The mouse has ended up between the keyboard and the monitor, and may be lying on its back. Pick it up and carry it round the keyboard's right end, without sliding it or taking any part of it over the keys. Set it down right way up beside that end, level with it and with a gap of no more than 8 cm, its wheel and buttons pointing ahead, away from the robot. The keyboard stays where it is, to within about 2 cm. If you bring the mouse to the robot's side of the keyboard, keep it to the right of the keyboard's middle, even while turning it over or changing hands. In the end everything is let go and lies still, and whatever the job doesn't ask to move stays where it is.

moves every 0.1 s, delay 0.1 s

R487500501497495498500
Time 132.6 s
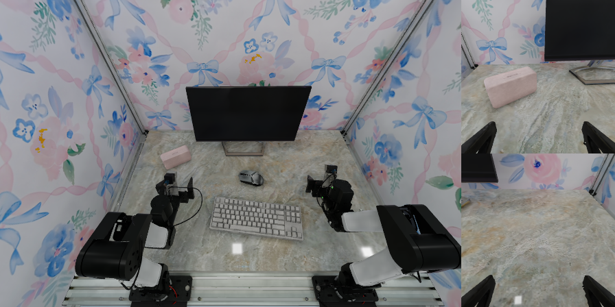C551 R596679365509536593600495492093 L447670355512512599599501488092

R474500503494491496500
R454498505488481492500
R442491510485475489500
R438490509481469487500
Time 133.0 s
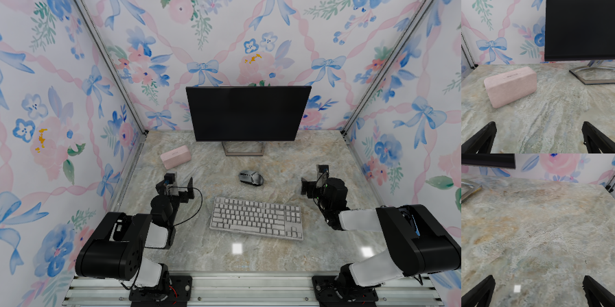C551 R587681366501544590599490504093 L447670355512512599599501488092

R437498504476466485500
R440508497471464483500
R441513492469463482500
R442519489467462481500
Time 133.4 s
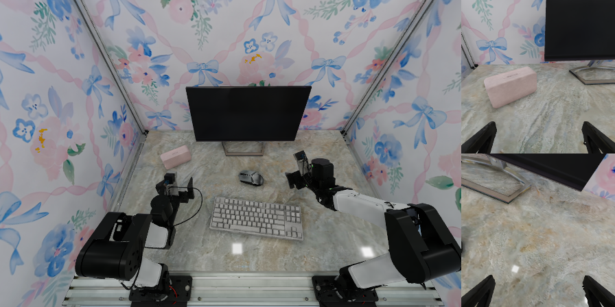C551 R566674373480559578590480538093 L447670355512512599599501488092

R444521484466461481500
R443518482467461481500
R443515481467461482500
R443513479468463483500
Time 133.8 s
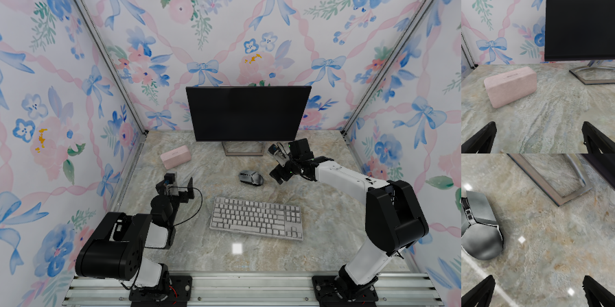C551 R545677376469581550566481573093 L447670355512512599599501488092

R445512477469465483500
R459511473473472486500
R471510471477479488500
R490509470482487491500
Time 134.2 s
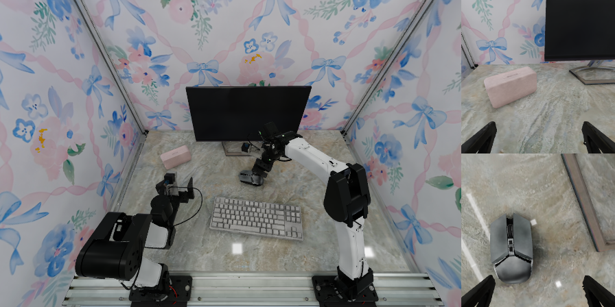C551 R523679377470594519534492594093 L447670355512512599599501488092

R500506475486493494500
R505505479490496496500
R502503485493498498500
R500502490495498499500
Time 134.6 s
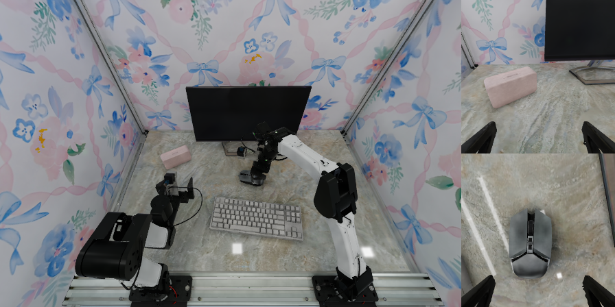C551 R524680373474596511529497596093 L447670355512512599599501488092

R499502492495499500500
R498501494496499500500
R498502495
R499501497
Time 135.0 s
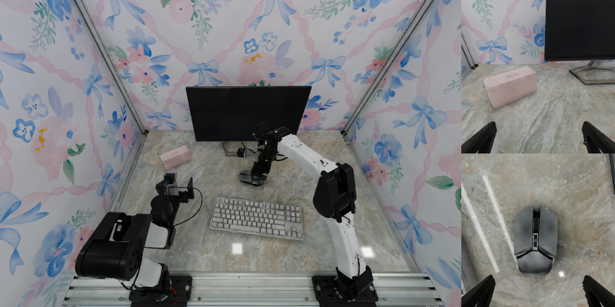C551 R524681372475597507529500596093 L447670355512512599599501488092

R499501498
hold
hold
hold
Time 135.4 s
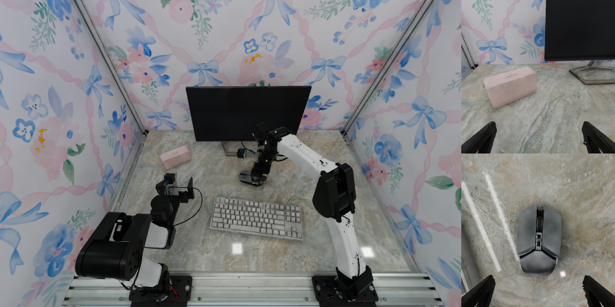C551 R523681371475597506528501596093 L447670355512512599599501488092

hold
R494509502501501500500
R489518503501503500500
R486531505501504500500
R487540505500505500500
R491539506500505500500
R494532508501505500500
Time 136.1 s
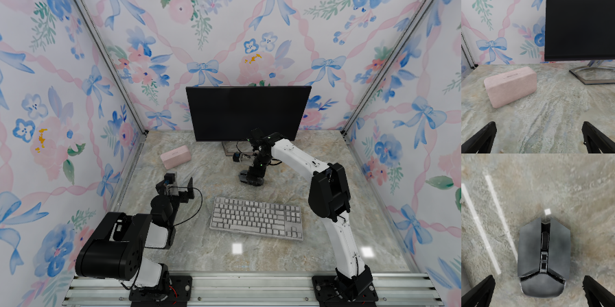C551 R519691370475597505529503596093 L447670355512512599599501488092

R497517508502504500500
R498508506503503500500
R500503504502503500500
R502503503
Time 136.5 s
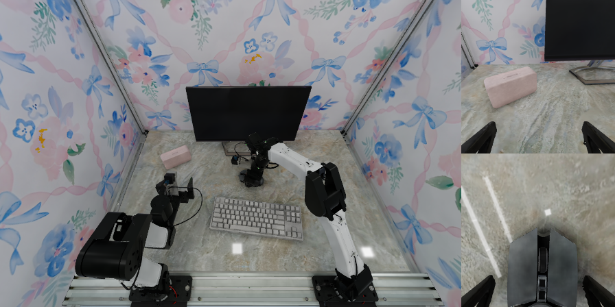C551 R517695372474596506530502595093 L447670355512512599599501488092

R502502502
R503502502
R503502501
R503501501
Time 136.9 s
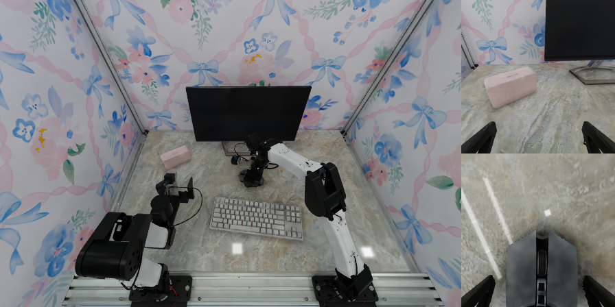C551 R517696372474596506532502595093 L447670355512512599599501488092

R502499502
R501497502
R501497502
R500497501
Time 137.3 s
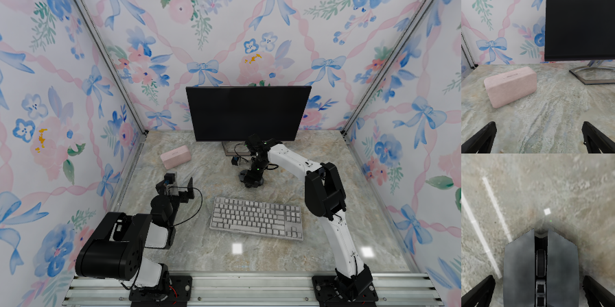C551 R518696372475597507532502595093 L447670355512512599599501488092

R500497501
R500497501
R500497501
R500497501
R500497501
R500497501
R500497501
R500497501
R500497501
R500497501
R500497501
R500497501
R500497500
R499498500501499500460
R499498500500499500460
R500498500500500500460
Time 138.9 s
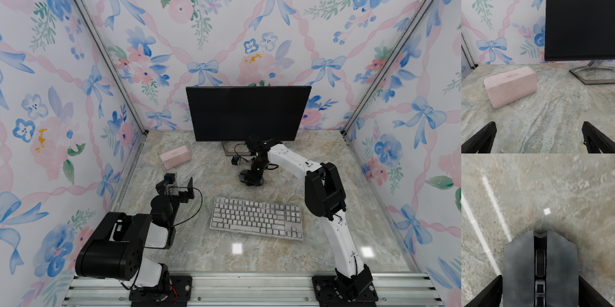C551 R518696372475597507533501595061 L447670355512512599599501488092

R500498500500500500460
R500498501501500500460
R499498501501500500460
R500487501
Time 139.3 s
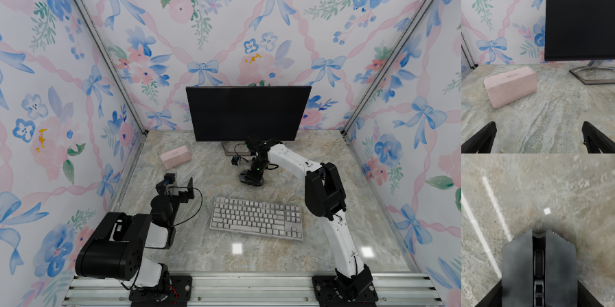C551 R518696372475597507533502595061 L447670355512512599599501488092

R501475501
R515463497501505500490
R531457492500510500490
R552467483499517500490
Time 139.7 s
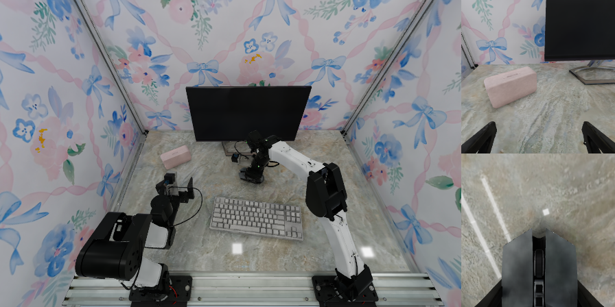C551 R519689372475596509533500594061 L447670355512512599599501488092

R569483481498523499490
R575499480498528499490
R571506485500530500490
R567506487502531500490
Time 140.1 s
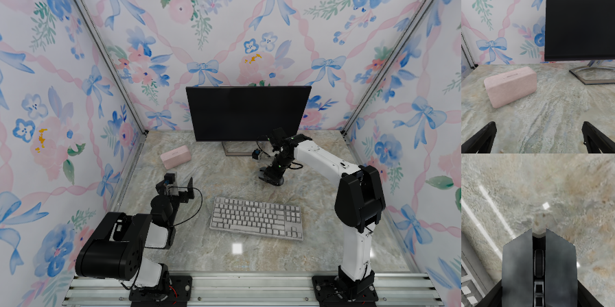C551 R541682365478597511553502584061 L447670355512512599599501488092

R565502489503532501490
R565500487504533501490
R566501483503534500490
R562504474502534500490
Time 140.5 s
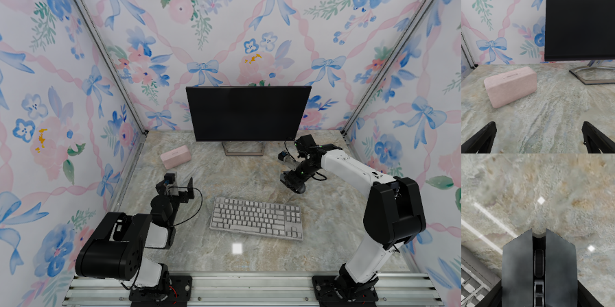C551 R568681357484597519581501559061 L447670355512512599599501488092

R559506467501534500490
R546508454501533500490
R534509445501532500490
R516511438501531500490
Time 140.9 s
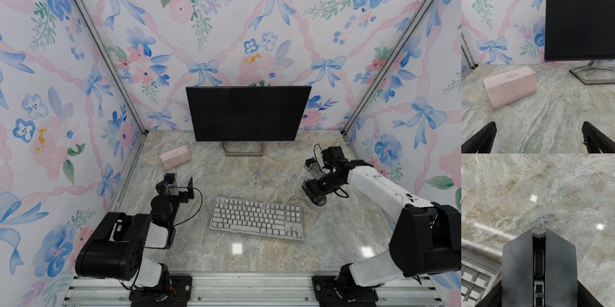C551 R584681344491597524594501533061 L447670355512512599599501488092

R504512435501530500490
R499521443500527499490
R498530450499524499490
R501536469498518499490
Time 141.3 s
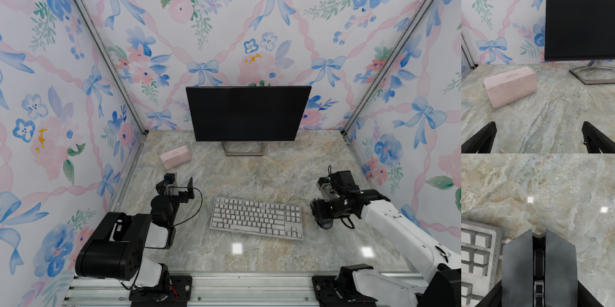C551 R585683323496596528600501509061 L447670355512512599599501488092

R503536485498514499490
R503526500501509499490
R502519505502505499490
R501515505502503499490
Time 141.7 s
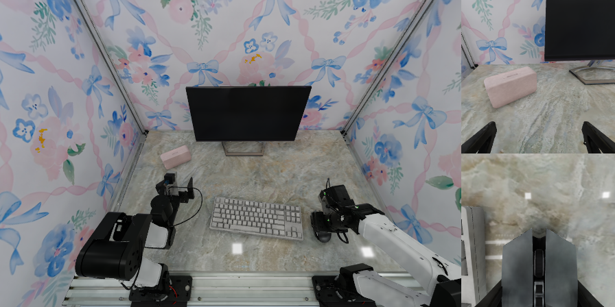C551 R586692316499597526600501497061 L447670355512512599599501488092

R501515503
R502513500
R502512499
R502510498499501498490
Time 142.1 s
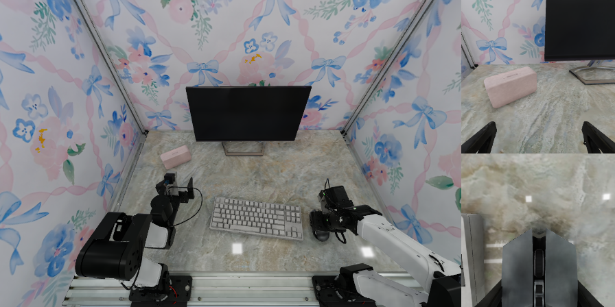C551 R586693317499596528600502496061 L447670355512512599599501488092

R502510498498501498490
R502510497498501498490
R502510497498501498490
R502508497
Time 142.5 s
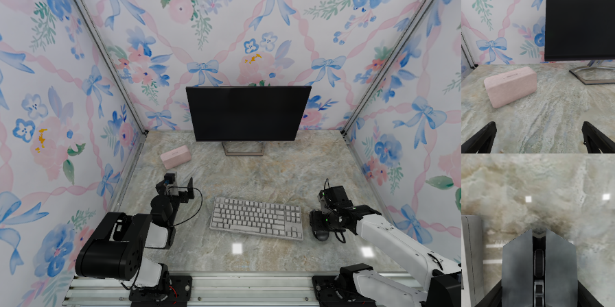C551 R586694317500596527600502495061 L447670355512512599599501488092

R502505499
R501502500
hold
hold
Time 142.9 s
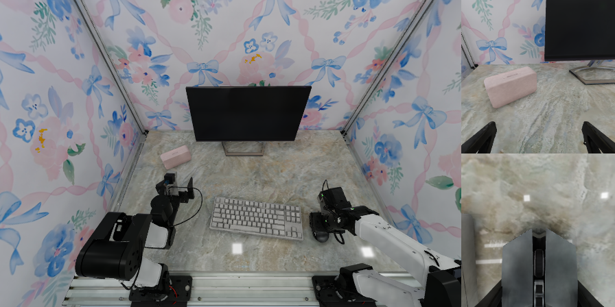C551 R586696317501596527600500495061 L447670355512512599599501488092

hold
hold
R500500499499500500521
R500500499499500500521
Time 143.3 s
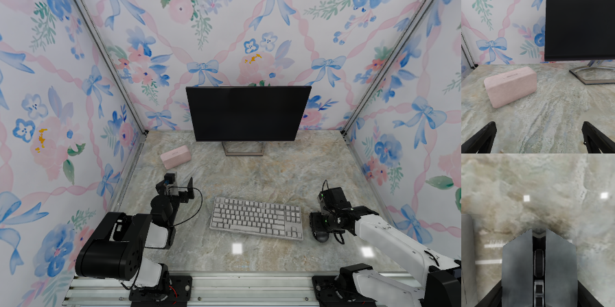C551 R586696317501596527600500495061 L447670355512512599599501488092

R500500499499500500519
hold
hold
hold
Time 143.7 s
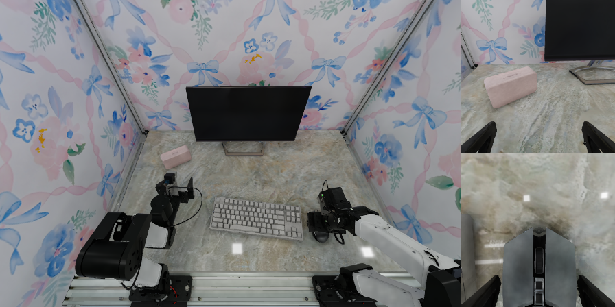C551 R586696317501596527600500495081 L447670355512512599599501488092

R500491499
R500482498
R499468499
R499457499
R499455497
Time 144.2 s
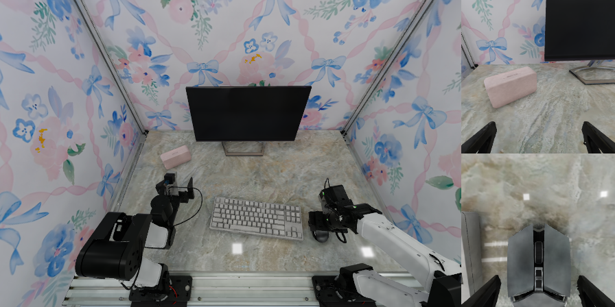C551 R586691317501596526600500495081 L447670355512512599599501488092

R501459492
R501469489
R502475489497500499500
R501484490
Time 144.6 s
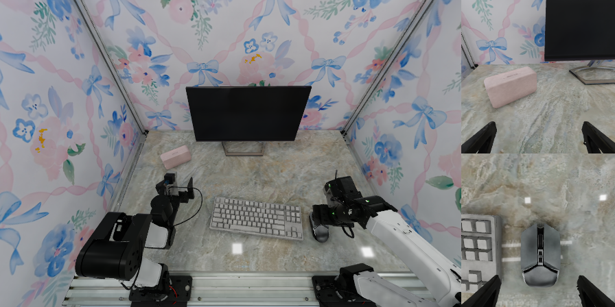C551 R586678317501596527600501495081 L447670355512512599599501488092

R502490494
R501494496
R501494499
R501494500
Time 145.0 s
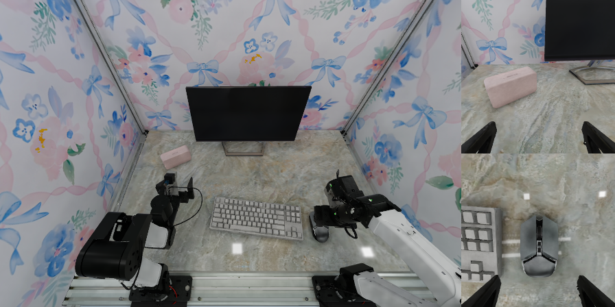C551 R586677315501597525600500495081 L447670355512512599599501488092

R500494501
R500494502
R500496502
R500498501
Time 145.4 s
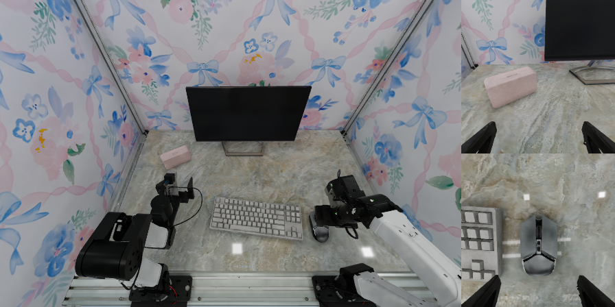C551 R586675315501596526600500495081 L447670355512512599599501488092

hold
hold
hold
hold
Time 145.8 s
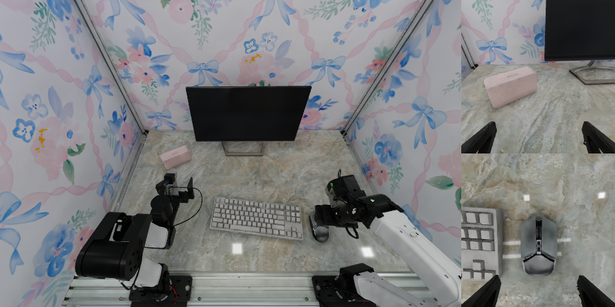C551 R586675315501596526600500495081 L447670355512512599599501488092

hold
hold
hold
hold
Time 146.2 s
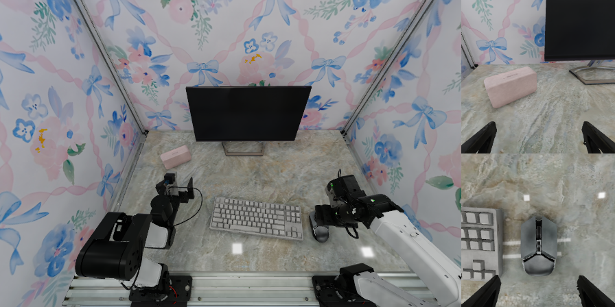C551 R586675315501596526600500495081 L447670355512512599599501488092

hold
hold
hold
hold
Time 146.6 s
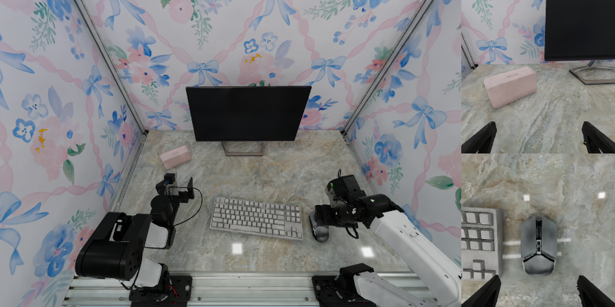C551 R586675315501596526600500495081 L447670355512512599599501488092

done
